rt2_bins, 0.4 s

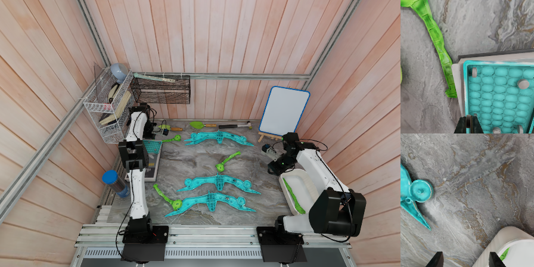R 268 -307 144, 16 12 -98, 57 -82 0, 40. L 504 351 101, 13 -7 -99, -98 11 -13, 4. Camera -128 67 886, 65 -1 -76, 0 -100 1

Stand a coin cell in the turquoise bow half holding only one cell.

0 128 128 128 128 128 128 146 128 128 127 128 129 128 251
